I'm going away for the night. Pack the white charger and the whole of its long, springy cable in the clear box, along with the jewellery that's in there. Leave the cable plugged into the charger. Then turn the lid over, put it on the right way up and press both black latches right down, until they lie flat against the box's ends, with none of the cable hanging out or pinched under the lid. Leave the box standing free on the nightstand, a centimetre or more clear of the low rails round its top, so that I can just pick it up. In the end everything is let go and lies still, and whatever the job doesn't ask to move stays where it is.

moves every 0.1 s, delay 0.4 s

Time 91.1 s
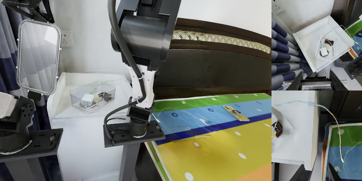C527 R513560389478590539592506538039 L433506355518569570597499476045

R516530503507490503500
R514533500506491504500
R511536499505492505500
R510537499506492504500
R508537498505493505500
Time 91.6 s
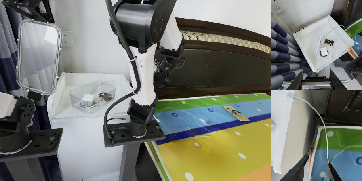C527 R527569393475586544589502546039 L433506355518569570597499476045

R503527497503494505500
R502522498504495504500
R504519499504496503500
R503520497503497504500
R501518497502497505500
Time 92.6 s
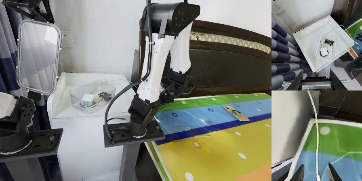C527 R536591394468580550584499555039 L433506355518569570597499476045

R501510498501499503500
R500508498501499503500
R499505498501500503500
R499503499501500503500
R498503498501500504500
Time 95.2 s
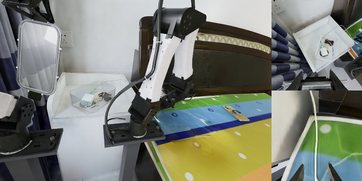C527 R537596393464577552583501556039 L433506355518569570597499476045

R498513501505500503500
R497511500504500503500
R494510499504500504500
R497508502506500503500
R496510501505500504500
R496506500503500503500
R497505501504500502500
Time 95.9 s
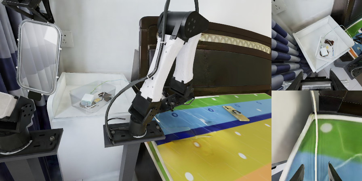C527 R537600393462574555583501556039 L433506355518569570597499476045

R498505502504500502500
R496508501504500503500
R496508501504500503500
R496505500503500502500
R497502500
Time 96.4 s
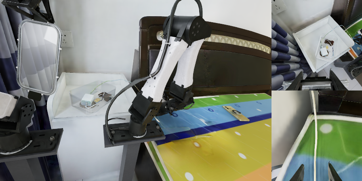C527 R537603394460570559583501556039 L433506355518569570597499476045

hold
R499500500501500501461
R499500500501500500461
R500500500501500500487
hold
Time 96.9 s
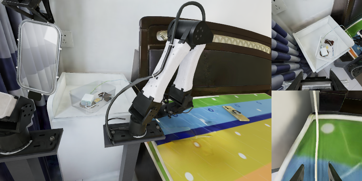C527 R536606394458567561583501555039 L433506355518569570597499476045

hold
hold
hold
hold
hold
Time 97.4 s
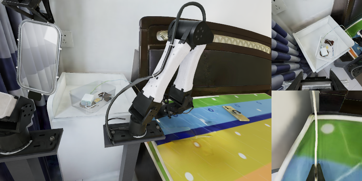C527 R536606394458567562583501555003 L433506355518569570597499476045

hold
R497479500492498500498
R495458500485495500498
R504440506483492494498
R514436513484490488498
R507440507481491488498
R500443502479491488498
R485452494479494488498
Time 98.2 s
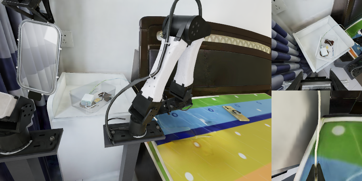C527 R531598391450570552580515558003 L433506355518569570597499476045

R474461489480497487498
R468471485482500488498
R471476487484502489498
R474479489486504490498
R474480489487504491498
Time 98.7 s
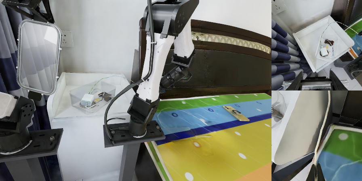C527 R526573391448582523572527564003 L433506355518569570597499476045

R472479489488504492498
R472478490489504492498
R469481491490502494498
R467485492491500496498
R466488493492499498498
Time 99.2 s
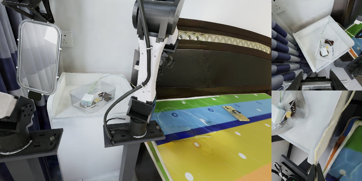C527 R510565384454589502572536559003 L433506355518569570597499476045

R464492495493498500498
R460495496494496503498
R459498497494495506498
R457500498493494507498
R455501497493493508498
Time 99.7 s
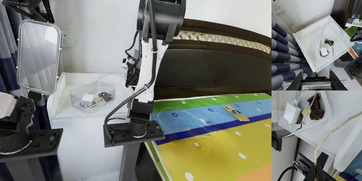C527 R494561379457589484569544557003 L433506355518569570597499476045

R456500497493492508498
R455499497493492508498
R453499499493492508498
R456498499494493508498
R456493499495493507498
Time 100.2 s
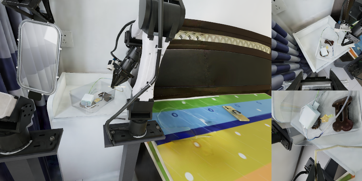C527 R478564375453582468558556559003 L433506355518569570597499476045

R455488499496492507498
R454486500497492506498
R450477500499491506498
R446468500500489505498
R442461500501488505498
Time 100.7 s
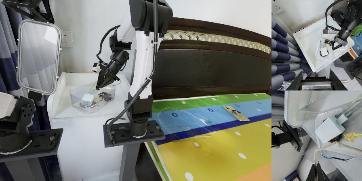C527 R463566374451575455547566558003 L433506355518569570597499476045

R442460499501489505498
R444461499502489504498
R445460500503488504498
R474476510510492503498
R503493519517495503498
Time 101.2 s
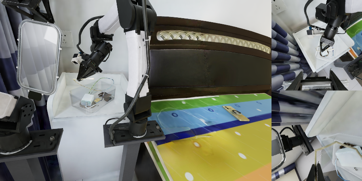C527 R443557374455571446532570564003 L433506355518569570597499476045

R515500517516498501498
R527503519518499500498
R533504518520499500498
R538506520521499500498
R540507522522499500498
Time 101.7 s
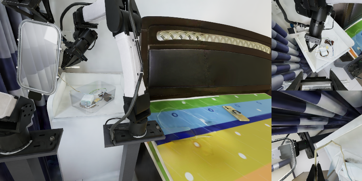C527 R430549376458572445523567571003 L433506355518569570597499476045

R541509522522499499498
R540509521522499498498
R540509520522498498498
R541509521522498499498
R540509521521498499498
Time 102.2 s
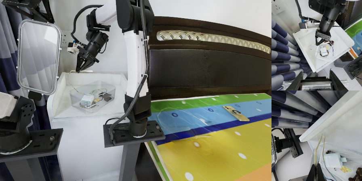C527 R442554384456581462523552582003 L433506355518569570597499476045

R540510520522498499498
R538512520522497498498
R536511517521497498498
R521520510519499499498
R509526503517501500498
